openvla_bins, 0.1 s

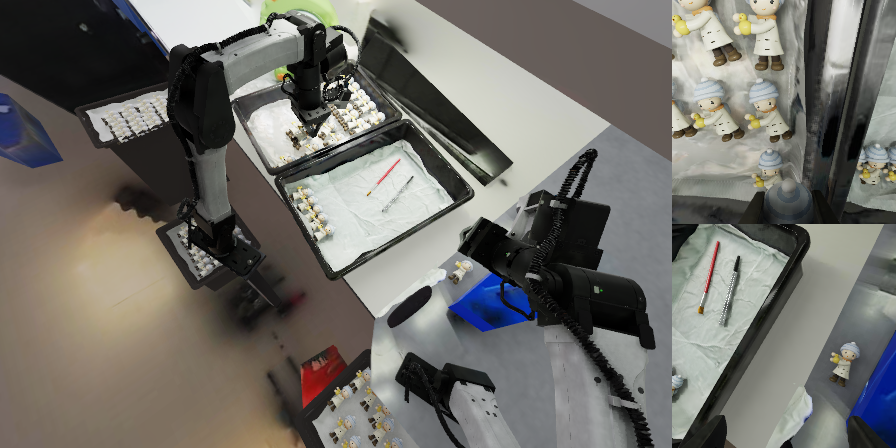R 270 36 536, 2 -17 99, 85 51 7, 70. L -66 -248 759, -2 46 89, 53 76 -38, 26. Camera 721, 0 -45 -90

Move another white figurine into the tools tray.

128 128 128 128 128 128 190 124 119 134 129 128 126 41
